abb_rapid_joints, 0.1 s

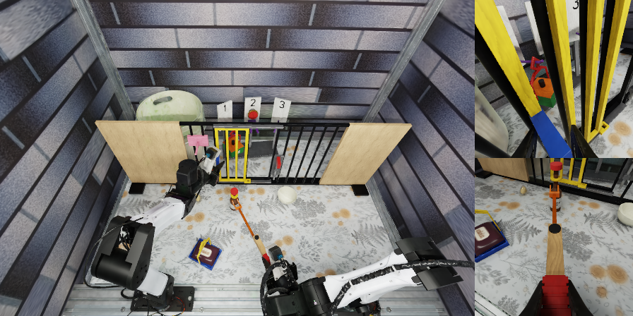R joints 102 75 35 -25 60 62, 95 -37 109, 80 37 -47, 42 -91 0, 23. L joints -16 85 43 30 15 13, 424 134 204, 84 -51 -21, -54 -82 -18, 34. Camera -128 70 886, 64 -1 -77, 0 -100 1
T_ROB_R: MoveAbsJ [101.9,75.3,34.6,-25.3,59.8,62.0], vmax, fine, tool0;
T_ROB_R: g_MoveTo 23.0;
T_ROB_L: MoveAbsJ [-16.4,85.3,43.4,30.2,14.7,13.3], vmax, fine, tool0;
T_ROB_L: g_MoveTo 34.0;

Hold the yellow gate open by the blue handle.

T_ROB_R: MoveAbsJ [101.2,76.3,35.3,-25.3,59.6,61.8], vmax, fine, tool0;
T_ROB_R: g_MoveTo 0.0;
T_ROB_L: MoveAbsJ [-15.3,83.3,41.7,30.4,12.9,14.2], vmax, fine, tool0;
T_ROB_L: g_MoveTo 32.5;
